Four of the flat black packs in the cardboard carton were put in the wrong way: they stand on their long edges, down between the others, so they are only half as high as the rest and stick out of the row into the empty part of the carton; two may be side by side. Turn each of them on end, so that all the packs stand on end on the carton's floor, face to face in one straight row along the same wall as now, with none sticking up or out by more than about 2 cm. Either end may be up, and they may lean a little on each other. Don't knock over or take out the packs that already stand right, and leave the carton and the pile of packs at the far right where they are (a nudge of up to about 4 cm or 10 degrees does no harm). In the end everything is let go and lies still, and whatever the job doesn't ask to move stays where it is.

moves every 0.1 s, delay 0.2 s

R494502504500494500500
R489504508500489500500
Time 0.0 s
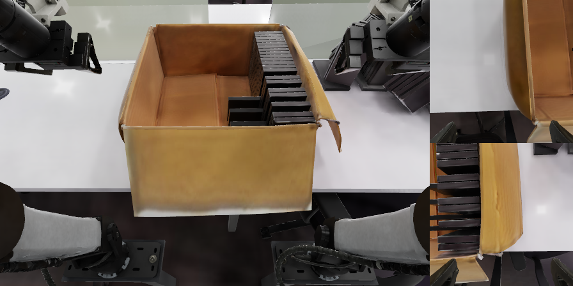C554 R570562336502590544600499496093 L437564340503588547600497499093

R478508515500478499495
R468511521500469500495
R461512527501462500494
R459512529501459500494
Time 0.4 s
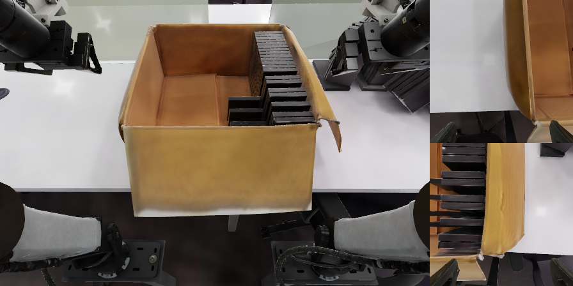C554 R567563338499591542600498507091 L437564340503588547600497499093

R458510530503457500494
R457506530505456501494
R457504529505455501494
R456504529505455501494
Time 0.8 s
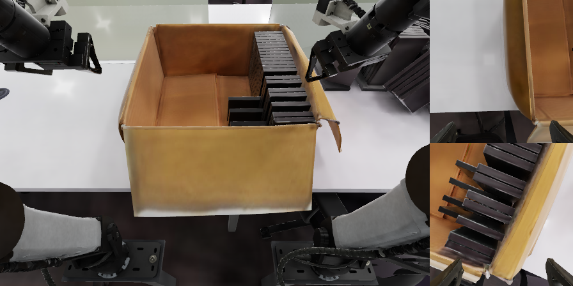C554 R556570348482593533588499548082 L437564340503588547600497499093

R455506526503455501494
R455508521502455502494
R456509518501455502494
R456510516500455502494
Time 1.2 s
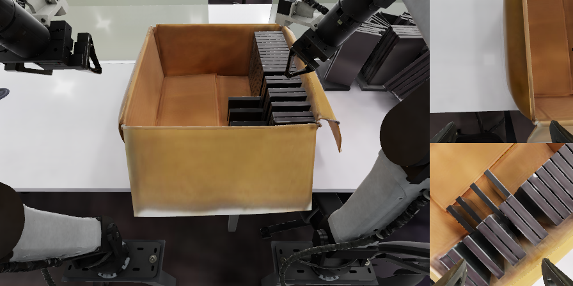C554 R547573359472592527564497577074 L437564340503588547600497499093

R455512516502457500494
R454515514505459499494
R453524512502469496494
R452531514499478494494
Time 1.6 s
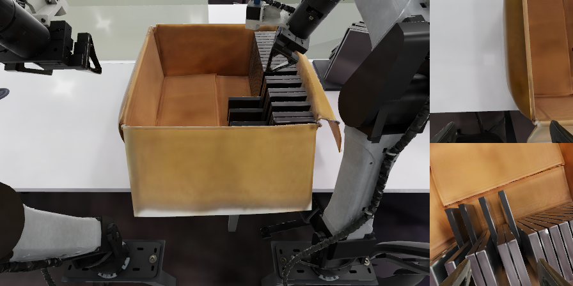C554 R534577370465592516526493596066 L437564340503588547600497499093

R457538515497488491494
R463544514495494488494
R477545507494498486494
R487542505494500486494
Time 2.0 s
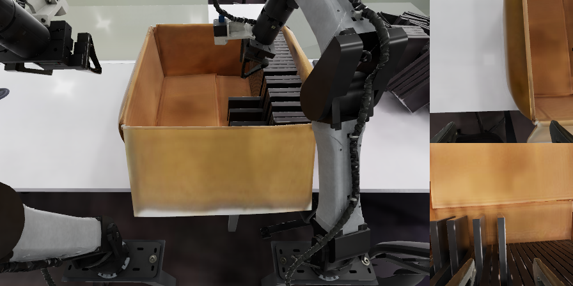C554 R518587377467594509502491600058 L437564340503588547600497499093

R497537499494501487494
R500533500495502488494
R501526499497502491494
R499523498497501493494
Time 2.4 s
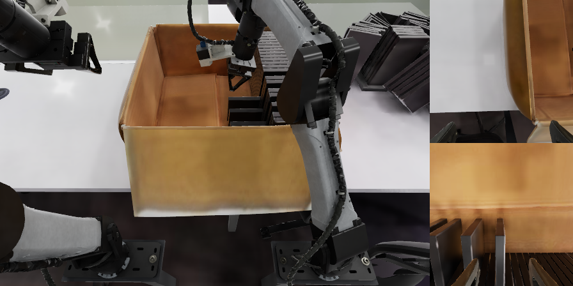C554 R513599379480598504498495600050 L437564340503588547600497499093

R499518497497501495494
R498508499499501497494
R498506498
R498506496
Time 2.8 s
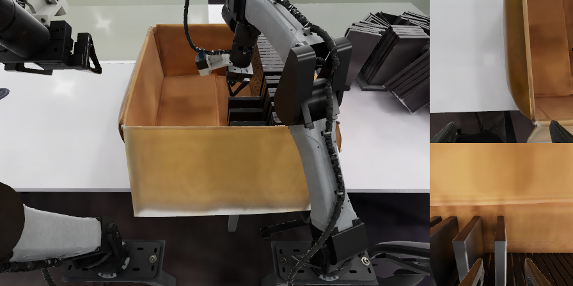C554 R513604380486599503499496600040 L437564340503588547600497499093

R497505496
R497504495
R497502496
R498502498
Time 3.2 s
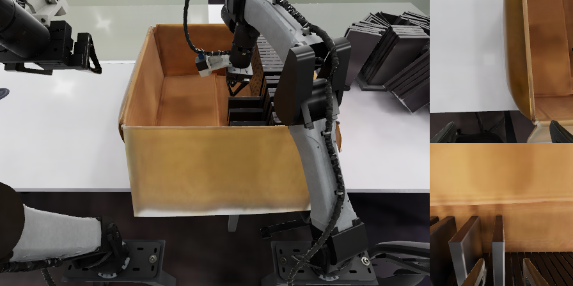C554 R513605380487599504499496600039 L437564340503588547600497499093

R499502498
R500502499
hold
hold
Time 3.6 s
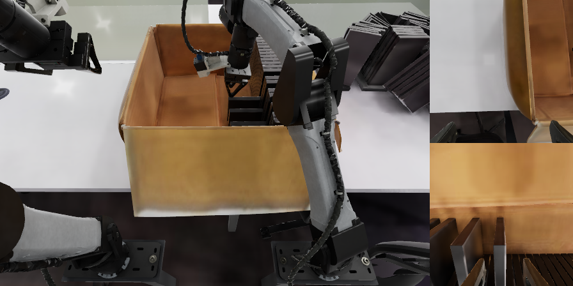C554 R512605379487599503499497600039 L437564340503588547600497499093

hold
hold
hold
hold
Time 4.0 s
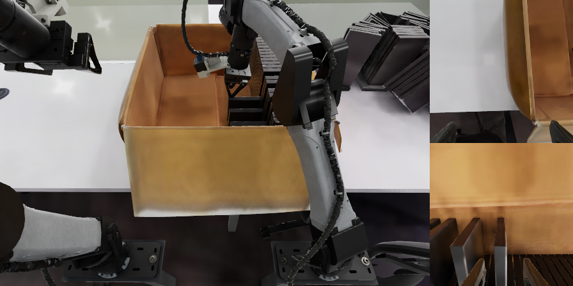C554 R512606379488599502500498600039 L437564340503588547600497499093

hold
R501507501501500496500
R502516502502500492500
R502526501502501486495
R502533500502501483495
R501529501502500485494
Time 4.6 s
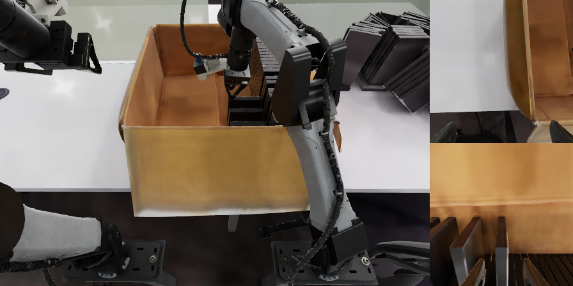C554 R512608379492600502499498600038 L437564340503588547600497499093

R502526500501500488494
R504518502501501492494
R505510502501501495494
R504505503501501497494
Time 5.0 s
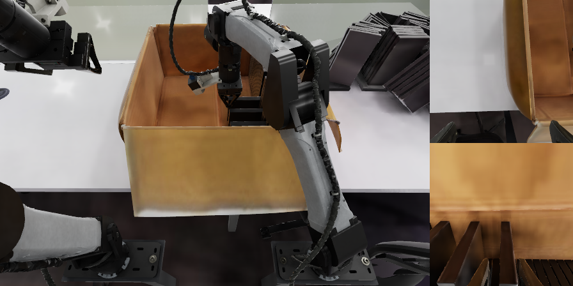C554 R510615377505600502497498600030 L437564340503588547600497499093

R503504502501501498494
R503504502501501499494
R502503501501500499494
R502503501500500499494
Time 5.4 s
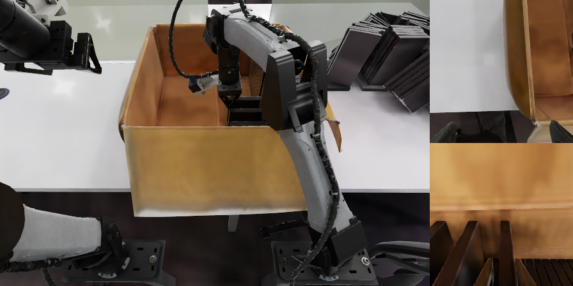C554 R511616378507600502498498600022 L437564340503588547600497499093

R502500501501500500494
R501499501501500500494
R501499500500500500494
R501499499500500500495
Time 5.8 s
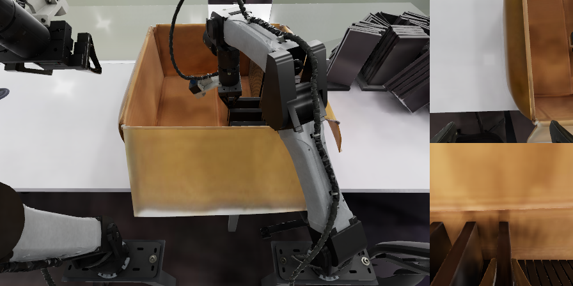C554 R511617378508600503498497600016 L437564340503588547600497499093

R501499499500500500495
R499494499499500504507
R497490498499500508500
R494481497499499514500
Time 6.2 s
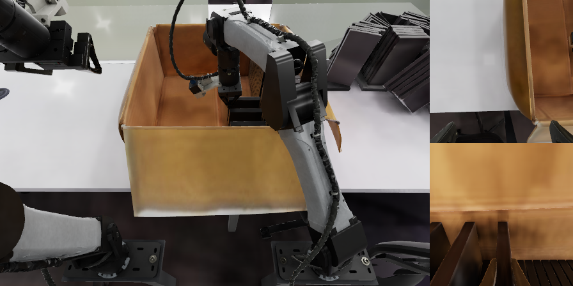C554 R511617378508600503498497600015 L437564340503588547600497499093

R490473496498499520500
R489465497498499524500
R488460497499499526500
R487457496499498527500
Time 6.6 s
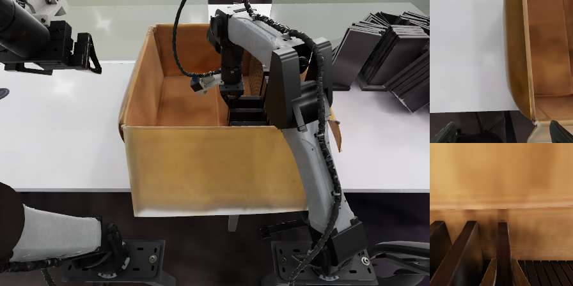C554 R512616378502600502499498600015 L437564340503588547600497499093

R486455495500498528500
R487454494500497527500
R488453494501497527500
R492453494501497526500
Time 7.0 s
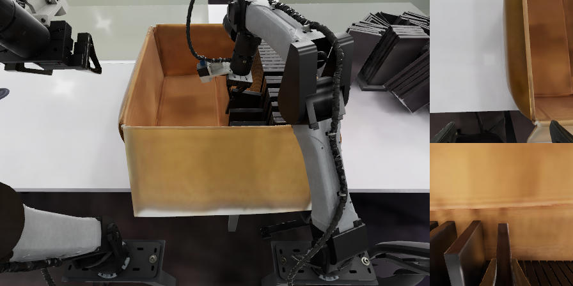C554 R513609379482598500501500600015 L437564340503588547600497499093

R495452495502497525500
R498453495502497525500
R501452495502498524500
R502451494503498525500
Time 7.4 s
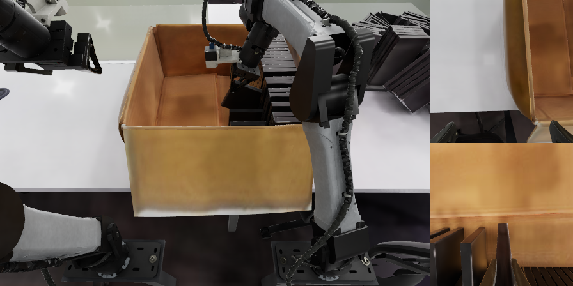C554 R514602379462593499501501600015 L437564340503588547600497499093

R503450493503497525500
R509451493504497523500
R515454494504497522500
R528459496506499518500
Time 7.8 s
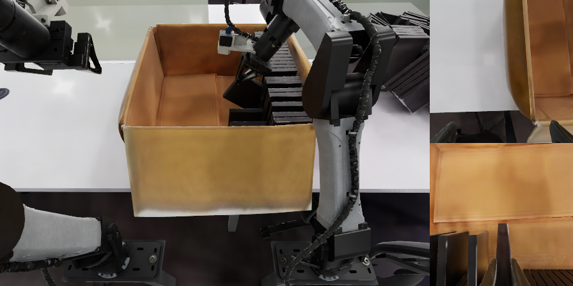C554 R519595379444583499501502600015 L437564340503588547600497499093

R538464498508501515500
R545476497509502503500
R553487497509503490500
R557497497508503481500
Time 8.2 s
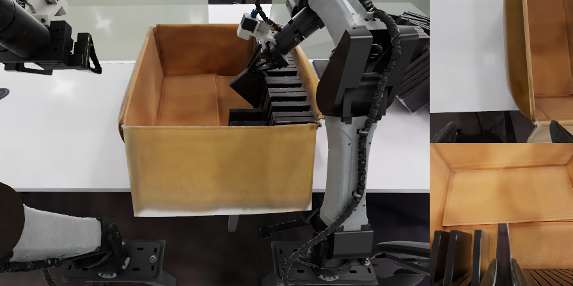C554 R527589379431572502503500600015 L437564340503588547600497499093

R557504498507503476500
R554507499506502476500
R551506499505501476500
R543505499505500479500
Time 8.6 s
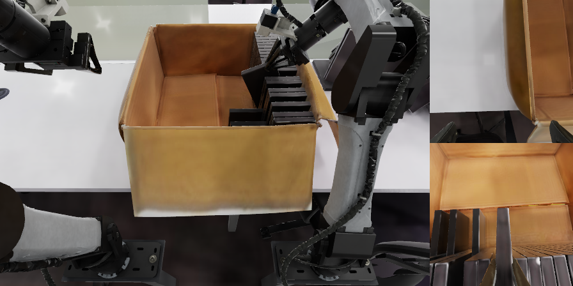C554 R539587379437578508506495600015 L437564340503588547600497499093

R537504499504500481500
R528503500503499485500
R523503500502499488500
R520501500502500490514
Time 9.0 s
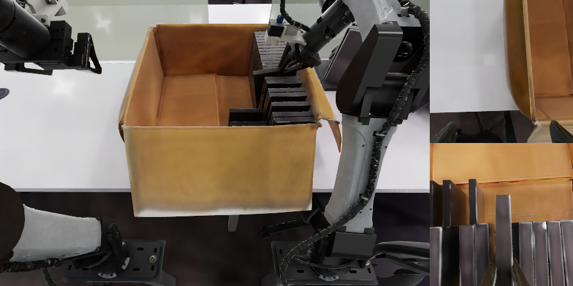C554 R547590379449586508505493600015 L437564340503588547600497499093

R518499500503500491508
R506485499505501494516
R491471498507502496510
R471465489506501495510
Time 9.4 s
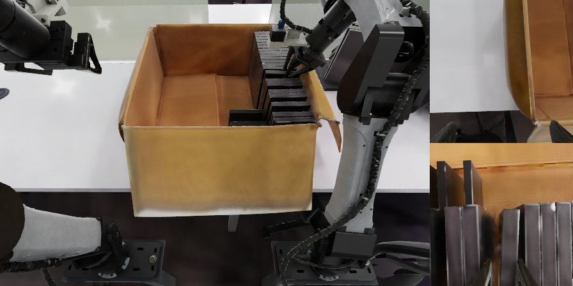C554 R551592379457590508505493600027 L437564340503588547600497499093

R453463481504500493500
R440468474502499492500
R439478470499500491500
R446499474495501488500
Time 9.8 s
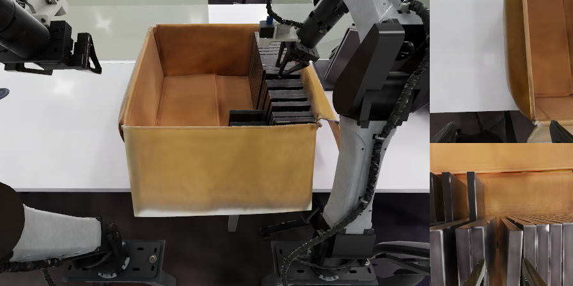C554 R541585376462592510502490599037 L437564340503588547600497499093

R452515480493502486500
R460531486494504484500
R465544491495504482500
R479552499497505482500
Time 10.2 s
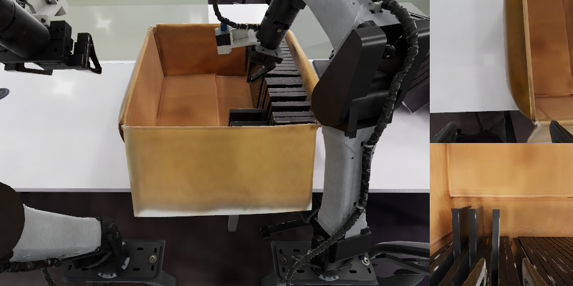C554 R521584367473596505496494600037 L437564340503588547600497499093

R489550507501505483500
R498540511503505487500
R501529512504504490500
R500516511505503495500
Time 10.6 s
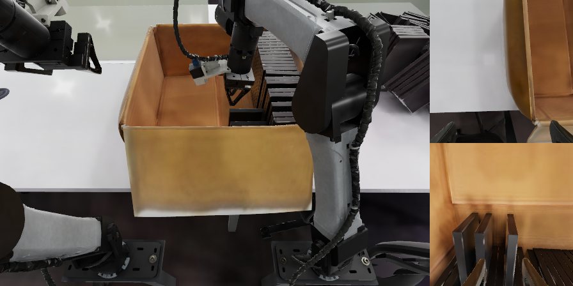C554 R512599363491600499496501600037 L437564340503588547600497499093

R498508508503501497500
R497503505
R497500504
R496500504
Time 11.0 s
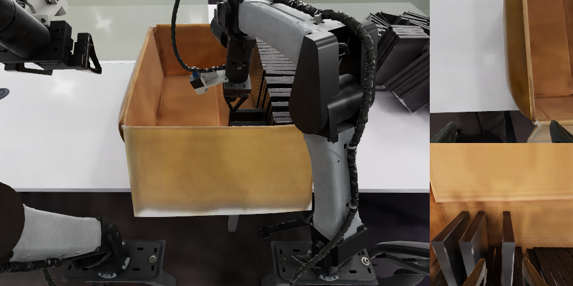C554 R513604364498600501499499600037 L437564340503588547600497499093

R496500504
R496500504
R497499503
R499499501
